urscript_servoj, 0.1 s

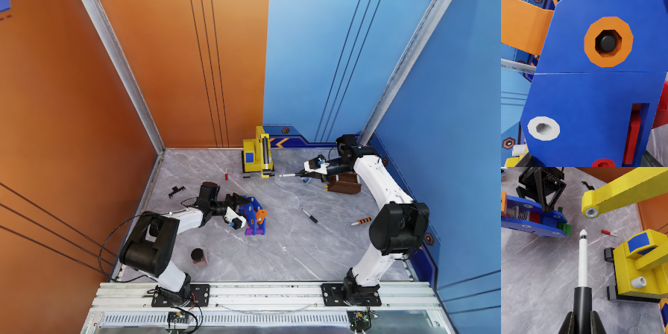R joints 2 102 94 -63 -57 -95, 372 -151 245, 16 84 -52, 91 8 40, 14. L joints -17 92 38 14 54 99, 298 74 104, 20 -90 -39, -49 26 -84, 71. Camera -128 55 874, 65 0 -76, 0 -100 0
servoj([0.0415, 1.7790, 1.6406, -1.0929, -0.9862, -1.6550]) # right
rq_move(219) # right
servoj([-0.2936, 1.6059, 0.6676, 0.2387, 0.9372, 1.7363]) # left
rq_move(66) # left

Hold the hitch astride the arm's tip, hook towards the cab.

rq_move(255) # right
servoj([-0.2335, 1.7574, 0.6884, 0.8589, 1.2244, 1.4394]) # left
rq_move(177) # left
